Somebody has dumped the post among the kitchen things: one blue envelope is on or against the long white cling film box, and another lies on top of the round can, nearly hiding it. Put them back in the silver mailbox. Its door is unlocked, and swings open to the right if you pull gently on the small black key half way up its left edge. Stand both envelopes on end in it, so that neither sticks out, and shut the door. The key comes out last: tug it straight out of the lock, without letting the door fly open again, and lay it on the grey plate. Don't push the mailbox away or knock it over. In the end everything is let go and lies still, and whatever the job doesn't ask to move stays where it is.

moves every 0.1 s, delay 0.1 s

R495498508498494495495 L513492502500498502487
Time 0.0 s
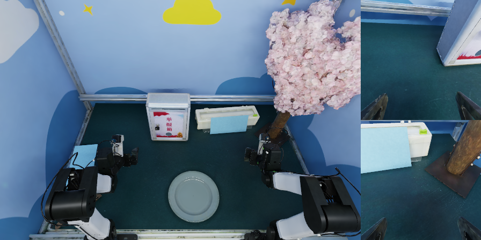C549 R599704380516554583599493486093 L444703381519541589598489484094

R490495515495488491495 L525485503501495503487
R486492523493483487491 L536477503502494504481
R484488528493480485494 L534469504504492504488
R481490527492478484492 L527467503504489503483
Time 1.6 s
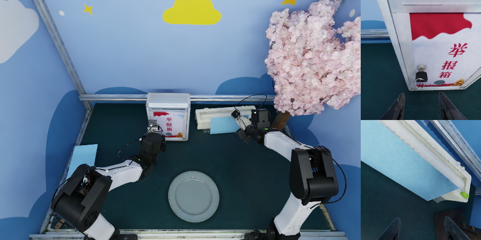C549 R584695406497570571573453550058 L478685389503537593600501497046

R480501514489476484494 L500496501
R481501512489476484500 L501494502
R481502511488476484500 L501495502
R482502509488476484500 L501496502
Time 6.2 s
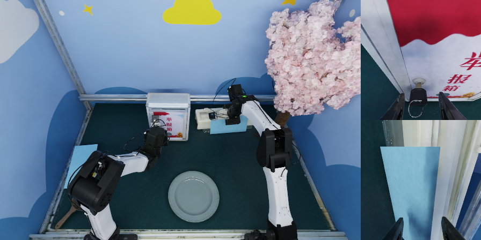C549 R568701425495590543490457590050 L480690399500539592600501499046

R503507500 L498496504
R503506500 L499496503
R502504500 L500497502
hold
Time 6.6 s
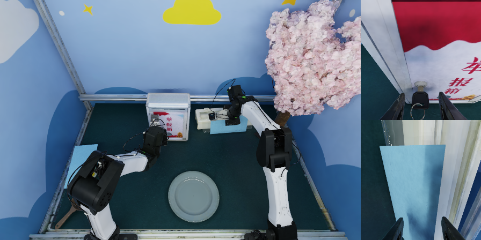C549 R568702425496591542491457590050 L479689399501538593600501499046

hold
hold
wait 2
R501499494498499500492 L499501500
R501499489497499500492
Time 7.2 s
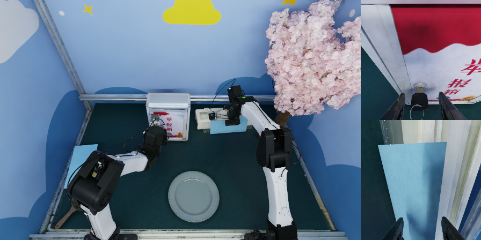C549 R568703425496590543491457590049 L479689400501538593600501499046

R501497485495499500488 L498501500500499500493
R501491482495499500492 L498501500500500500493
R502487478493499500487 L498500500500500500493
R502486473491499500491 L498500500
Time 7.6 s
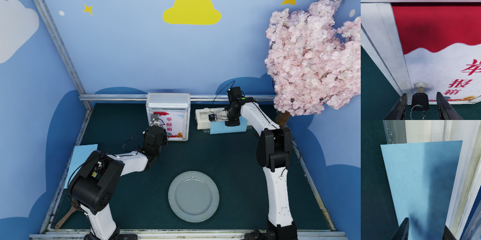C549 R569704424497591542491458590034 L479689400501538593600501499040

R502487474492499500495
R502489473490499500490
R502490474490499500490
R502491473489499500495
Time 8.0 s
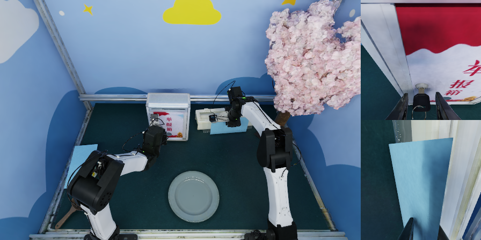C549 R569704422497592538491462592021 L479689400501538593600501499037

R502494472488499500491 L499500499500500500494
R501495472488499500491 L499500499500500500494
R501497473487499500495
R501499474488499500500
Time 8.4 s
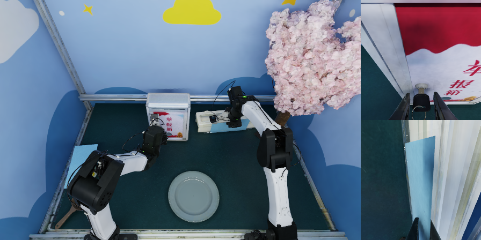C549 R570703419498594534491466594011 L479689400501538593600501499032

R500499478490499500500
R499500482492499501500
R499500484492499501500
R499500484492499501500
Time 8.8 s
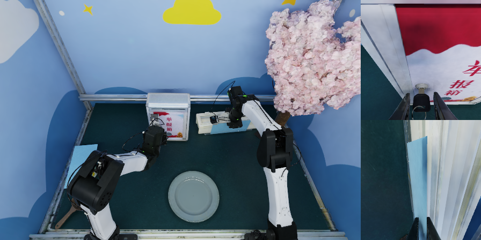C549 R570703417499595531491469595010 L479689400501537593600501499032

R499500484493499501500
R499500486493499501490 L499501499499500500469
R499501487494499501490 L500501499499500500469
R499501489495499501495 L500500499500500500481
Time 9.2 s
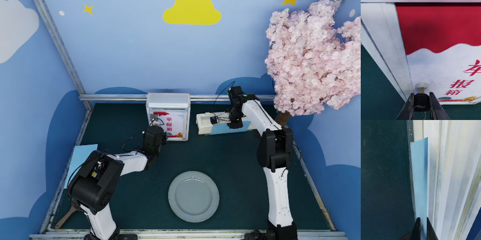C549 R570703415499596528490472595006 L479689400501538593600501499020

R498500497 L500500499500500500481
R498499498 L500500499499499500481
R498499498
R498500498
R498499499
R498499499
R498500499
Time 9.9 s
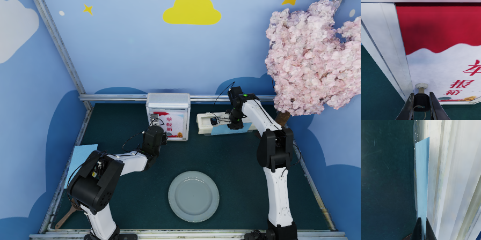C549 R570703413499597525490475596004 L479689400501538593600501499021

hold
R499500501
R499499502
R499499502
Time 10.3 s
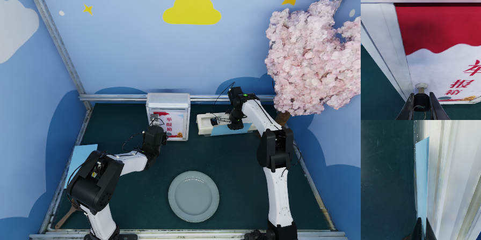C549 R570703412499597524489476597004 L479689400501538592600501499021

R499499502 L498500500
R499499502 L498500500
R499499502
R499499502
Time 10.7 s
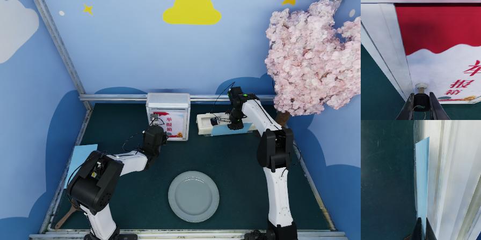C549 R570703412498597524489476597004 L479689400501538592600501499021

R499500502
R499499502
R499499502
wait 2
R499499501501501500514
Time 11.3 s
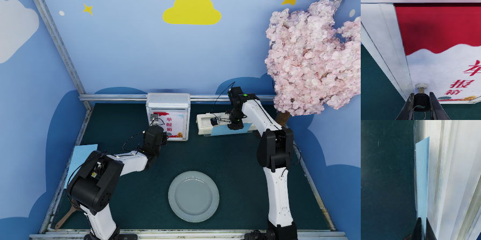C549 R570703412498597523489477597004 L479689400500538592600501499021

R499498500500501500507
R501496497500500500508
R506495495500500496500
R508496496501500495500
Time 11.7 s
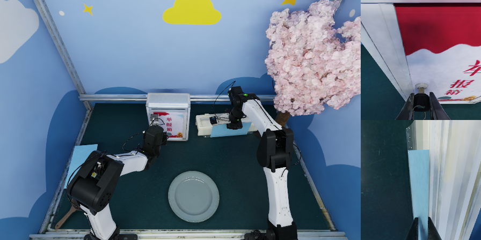C549 R568702412493597523491476597012 L479689400500538592600501499021

R508496496501500494500
R509496496501500494500
R509496495501500494500
R509495496501500494500
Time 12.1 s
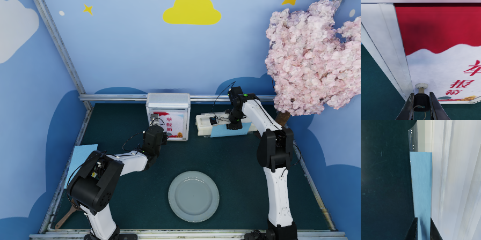C549 R568703412493597522492477597013 L479689400500538592600501499021

R510494497501500494500
R509492500502499494500
R508490502504499494500
R507490503504499495500
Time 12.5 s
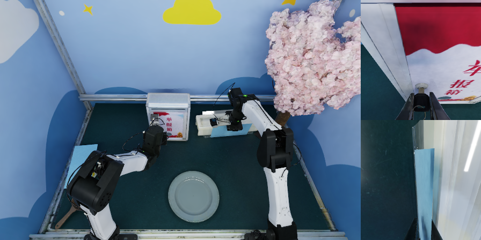C549 R569704410495598520492479597013 L479689400500538592600501499021

R504491503503499497500
R501495504503499499500
R500499504
R499500504
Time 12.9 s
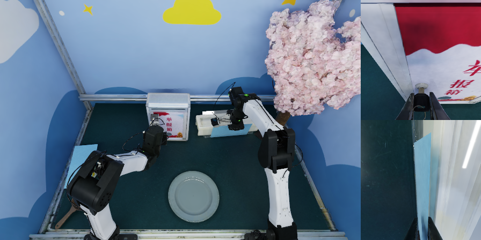C549 R570702410498597522491478597013 L479689400500538592600501499021

R499500502
hold
hold
hold
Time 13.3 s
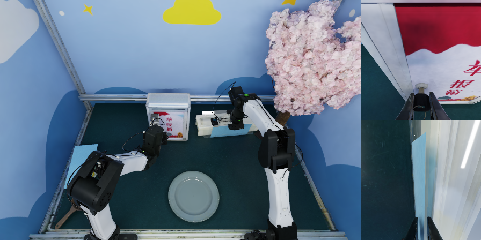C549 R570701411498597524490476597013 L479689400500538592600501499021

hold
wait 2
R500501496
R500502493
R500501492
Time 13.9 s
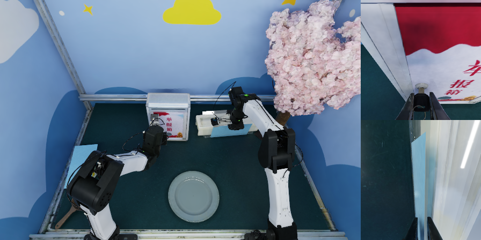C549 R570702410498597523490477597013 L479689400500538592600501499021

R500499493
R499499494
R499500493
R499500496
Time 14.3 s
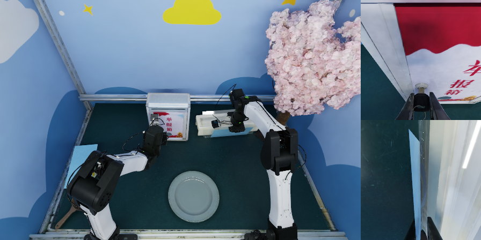C549 R571702407498597523490477597013 L479689400500538592600501499021

R498500499501500500487
R498499502501500500487
R498500501
hold
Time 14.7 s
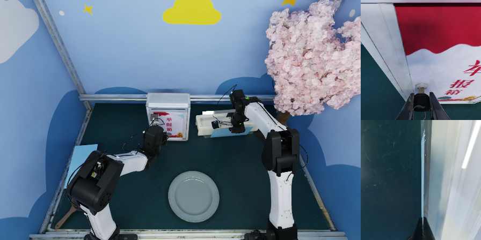C549 R571702407498597524490476597001 L479689400500538592600501499021

hold
hold
hold
hold
